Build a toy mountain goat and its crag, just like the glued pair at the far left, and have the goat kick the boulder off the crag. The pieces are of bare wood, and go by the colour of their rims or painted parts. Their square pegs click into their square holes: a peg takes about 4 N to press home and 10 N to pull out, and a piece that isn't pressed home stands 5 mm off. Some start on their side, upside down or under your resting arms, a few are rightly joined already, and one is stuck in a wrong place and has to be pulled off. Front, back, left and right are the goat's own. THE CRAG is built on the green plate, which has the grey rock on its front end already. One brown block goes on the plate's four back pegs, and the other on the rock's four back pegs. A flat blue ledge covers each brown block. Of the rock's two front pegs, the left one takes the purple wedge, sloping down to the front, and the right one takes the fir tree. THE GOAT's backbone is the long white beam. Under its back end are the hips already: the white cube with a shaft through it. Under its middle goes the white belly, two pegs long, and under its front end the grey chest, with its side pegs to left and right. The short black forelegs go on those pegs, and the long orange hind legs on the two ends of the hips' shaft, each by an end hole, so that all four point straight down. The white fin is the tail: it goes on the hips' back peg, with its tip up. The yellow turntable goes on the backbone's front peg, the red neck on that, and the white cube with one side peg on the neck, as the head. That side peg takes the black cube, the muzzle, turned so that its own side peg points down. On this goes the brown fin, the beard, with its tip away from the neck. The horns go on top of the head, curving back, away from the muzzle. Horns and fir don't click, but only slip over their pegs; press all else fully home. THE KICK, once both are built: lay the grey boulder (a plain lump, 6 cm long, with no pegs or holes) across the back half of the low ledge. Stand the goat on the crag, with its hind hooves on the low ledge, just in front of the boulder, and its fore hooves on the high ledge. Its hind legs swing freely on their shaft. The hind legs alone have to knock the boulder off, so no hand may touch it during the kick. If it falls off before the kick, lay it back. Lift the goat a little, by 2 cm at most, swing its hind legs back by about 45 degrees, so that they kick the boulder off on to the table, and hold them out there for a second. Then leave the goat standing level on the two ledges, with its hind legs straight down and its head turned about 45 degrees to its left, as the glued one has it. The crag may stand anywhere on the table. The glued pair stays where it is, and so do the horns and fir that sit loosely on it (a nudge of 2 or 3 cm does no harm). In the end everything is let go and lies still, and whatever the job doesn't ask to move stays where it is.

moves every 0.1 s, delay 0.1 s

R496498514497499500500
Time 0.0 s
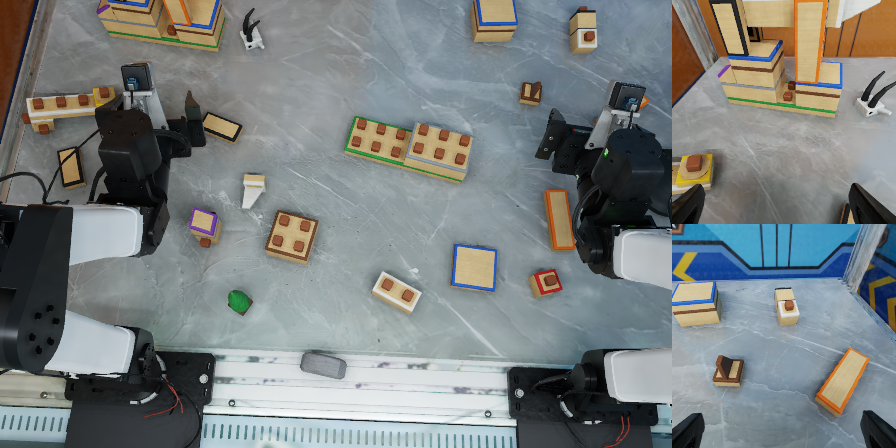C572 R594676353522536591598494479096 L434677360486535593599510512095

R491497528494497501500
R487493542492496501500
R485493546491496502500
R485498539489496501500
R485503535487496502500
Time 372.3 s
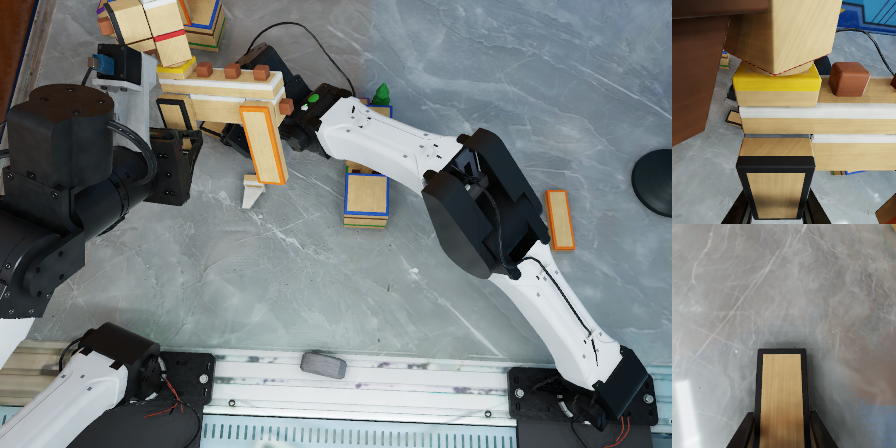C572 R458694356438573528541500591031 L459635322527564572596480481032

R519435508498504506490
R528433511497505507490
R526446511497505506490
R530455508496505505490
R532463503494505504490
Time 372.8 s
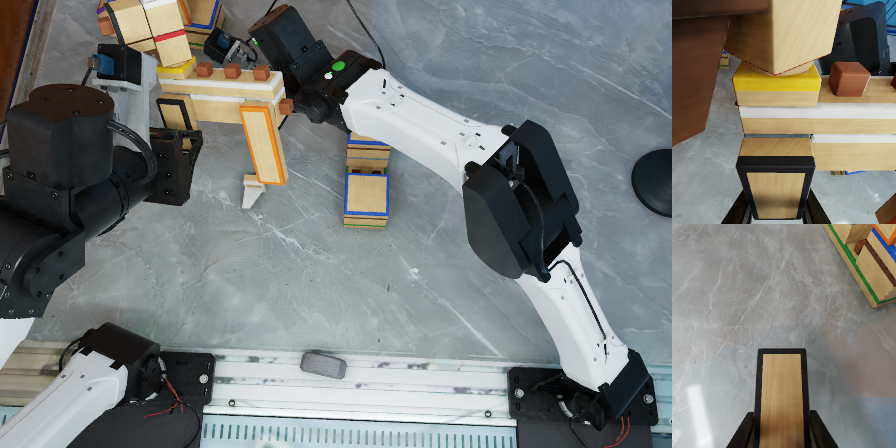C572 R466677359435570530546505589031 L459635322527564572596480481032

R538464500492506504490
R529463502494505504490
R531458502495505506490
R533458499495505507490
R539459495493506507490
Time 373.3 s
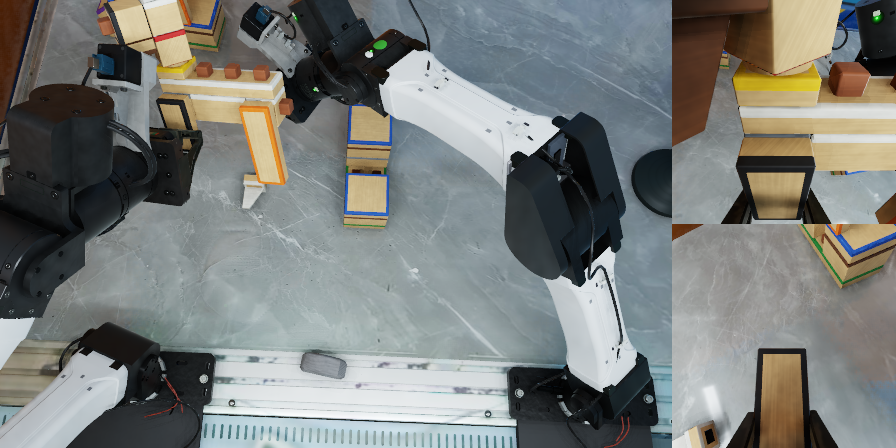C572 R478672359435571527552516584031 L459635322527564572596480481032

R530462498496505506490
R530462497496505506490
R532464493495505506490
R539466490492506507490
R532468494495505506490
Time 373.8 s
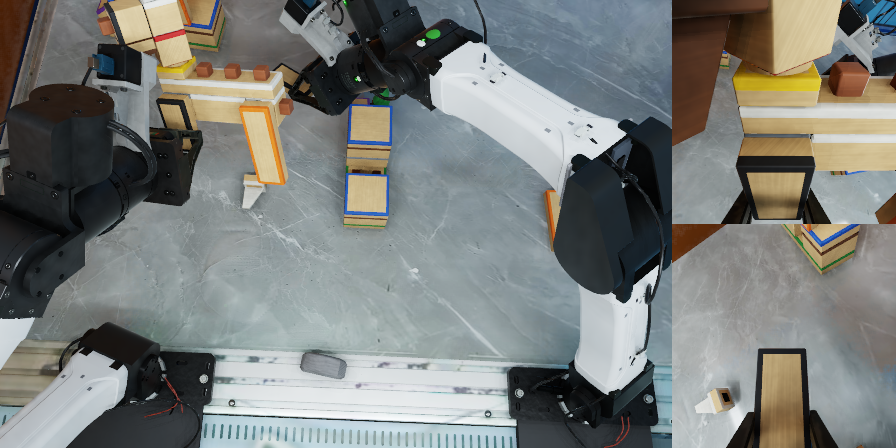C572 R491664357434570526558525578031 L459635322527564572596480481032

R532467492494505507490
R533469487493506507490
R539471482490507507490
R530473487493505506490
R524475487490507506490
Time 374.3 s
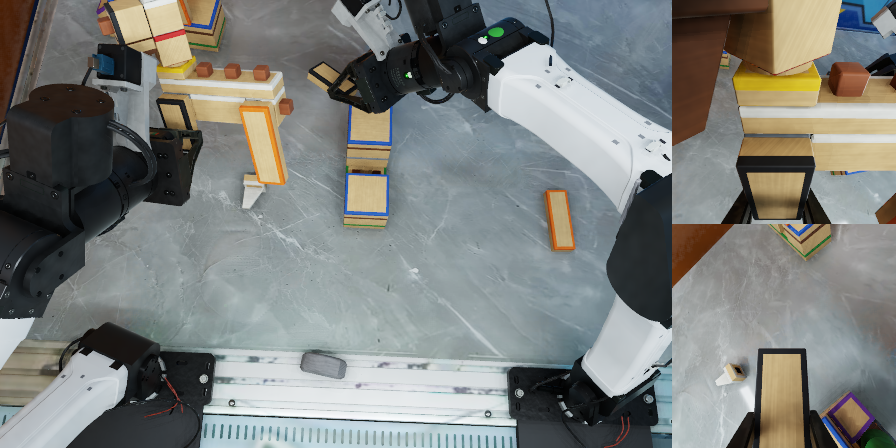C572 R505657353432568526563537569031 L459635322527564572596480481032

R520482484485508506490
R519490480479510505490
R519492482477512504490
R516491483476513504490
R514491481475513504490
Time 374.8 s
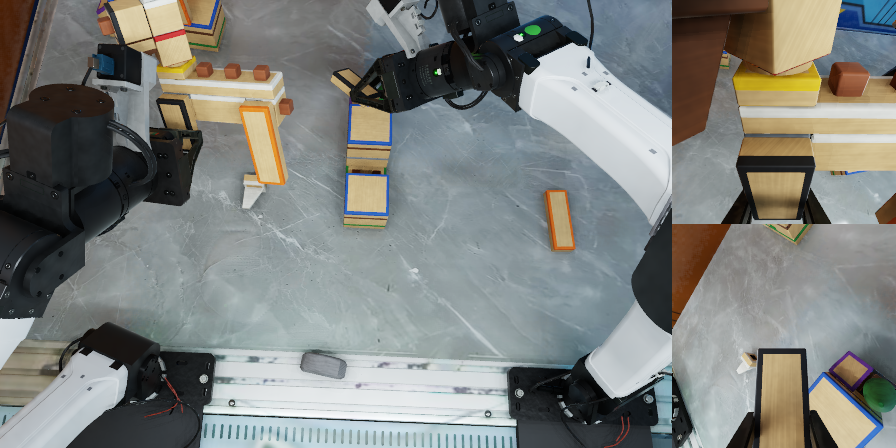C572 R510656349431570520568553550031 L459635322527564572596480481032

R514491481475513503490
R515490481475514503490
R515489481475514503490
R515487481475514503490
R514487481475514502490
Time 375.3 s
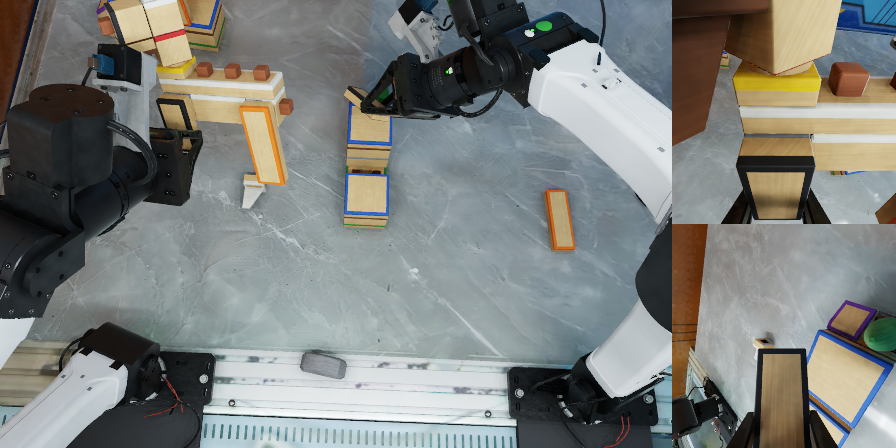C572 R514658344432572510573566519031 L459635322527564572596480481032

R514487480475514502490
R513486480476515501490
R513484481476515502490
R513484481476515501490 L505502502501502500490
R514485481475515501490 L509504503502505500490
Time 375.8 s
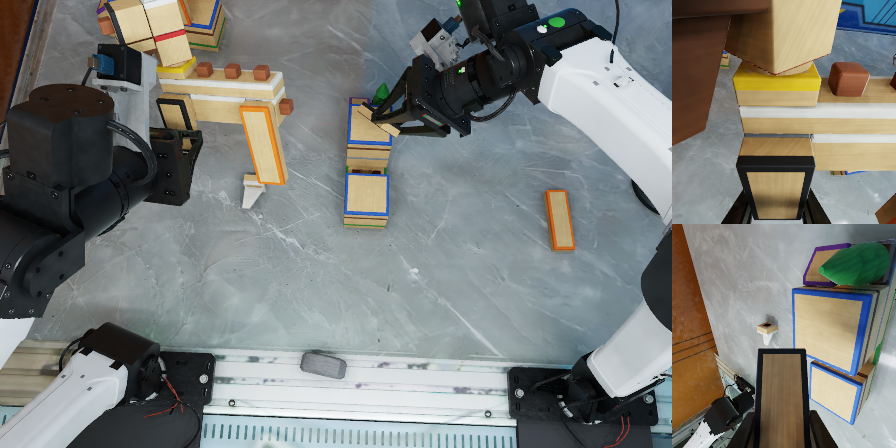C572 R517657339432573501572567486031 L459635322527564572596480481032

R513485480475515500490 L522510508504512500490
R513484480475515500490 L532514512506518501490
R512482480476515500490 L543516512509523501490
R512481481476515500490 L548514511512526500490
R510482485483511501490 L536505508511520499490
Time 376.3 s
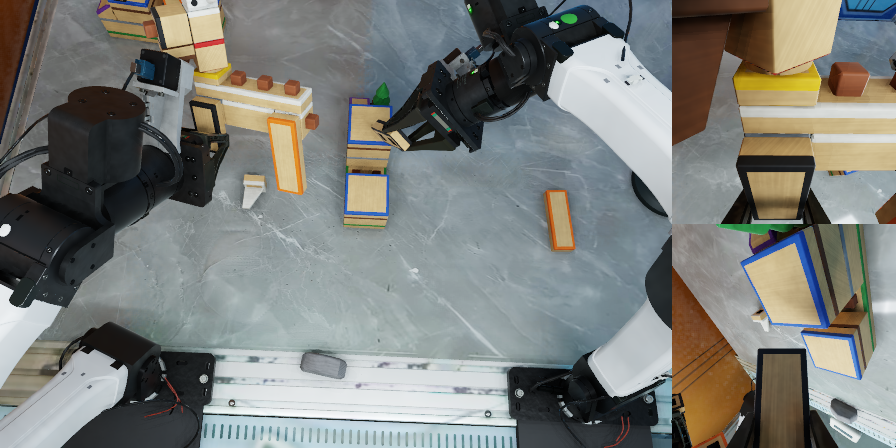C572 R521657334432573491567557453031 L469643325538562568592483464032

R509481485482511501490 L536501506513520498490
R510481484481512500490 L539501505514522498490
R511480482478514500490 L545508500515526498490
R511479482477515499490 L547513496515528499490
R511478481476515499490 L546511491516528498490
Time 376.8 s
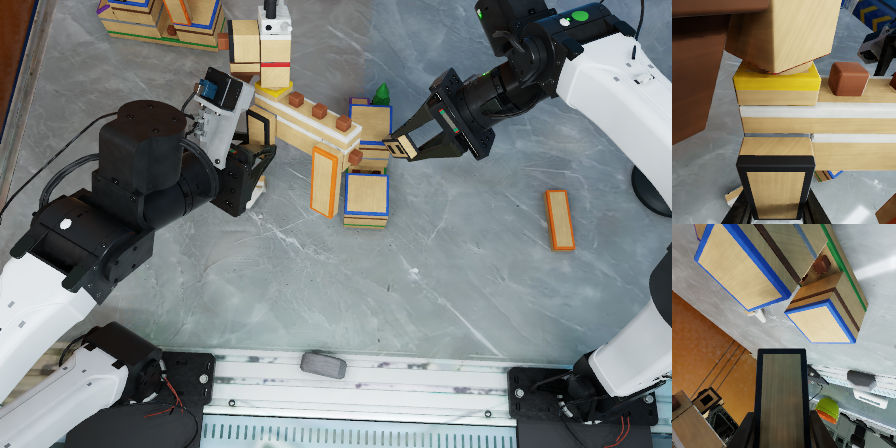C572 R523656330431571485559543431031 L481651325555555563579488441032

R510479481475515499490 L545507488518528497490
R510479480474515498490 L543504484519528496490
R510479481475515498490 L539503482519527495490
R508479484482511499490 L529497486515521495490
R504488485486509500490 L525495486514518495490
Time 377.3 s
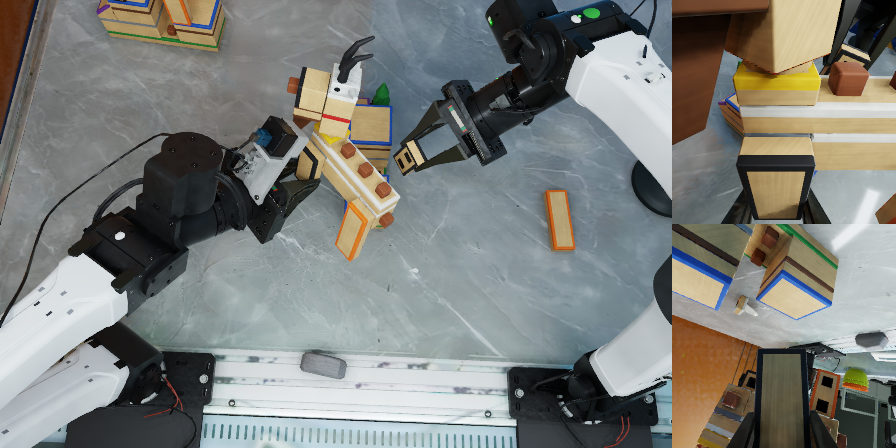C572 R525654326430567477546519413031 L494659319573546551558497419032

R500496485488507500490 L522493485513516495490
R498503485489507500490 L521498483512516496490
R498501489492505500490 L516499486508513497490
R495495491496503501490 L513498489506510498490
R491488491 L511496490505509498490
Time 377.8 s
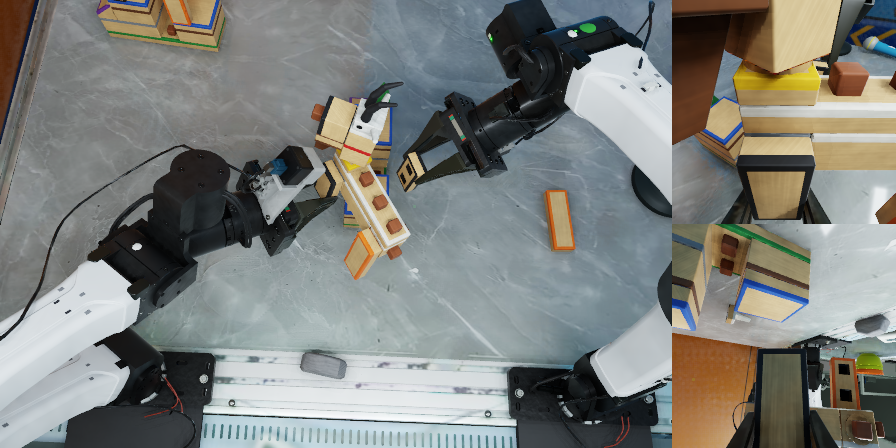C572 R525658323429566476538507408031 L499659316581538545547505412032

R489487489 L510498489504508498490
R490488489 L508501489503508498490
R492488490 L507503489502507499490
R493489490 L508502490502507499490
R493489490 L508501490502507499490
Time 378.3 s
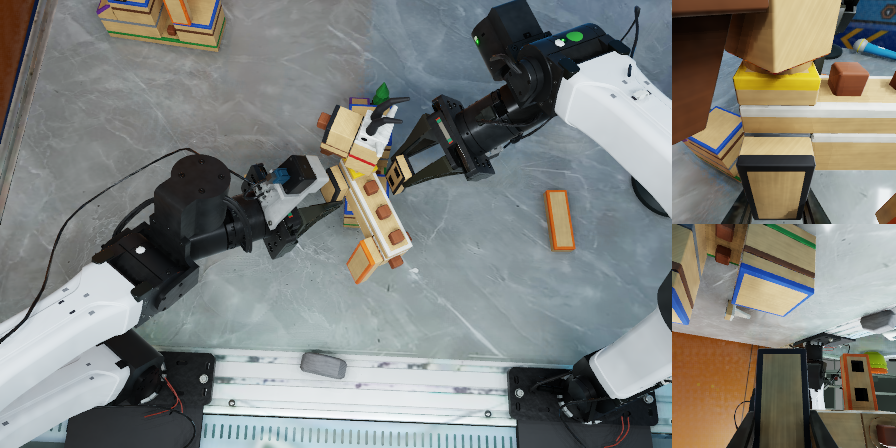C572 R521657322428565476538508408031 L500659314583535543543509410032

R496489491 L507501491502506499490
R498489492 L505501492501505499490
R501489493 L505501492500505499490
R501489493 L505501493500504499490
R501489492 L505501493500504499490
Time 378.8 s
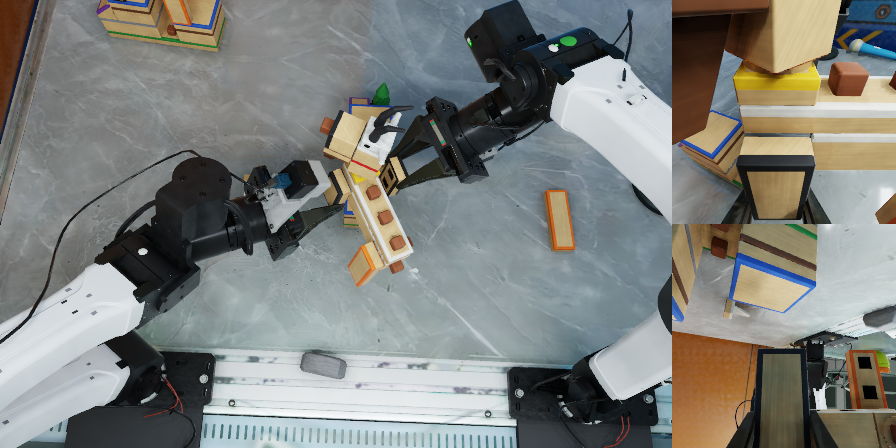C572 R520657321428565476538507408031 L501659313584534542541510409032

R501490492 L503501494499503500490
R501491493 L502501496
R501495494
R501499496
R501501498
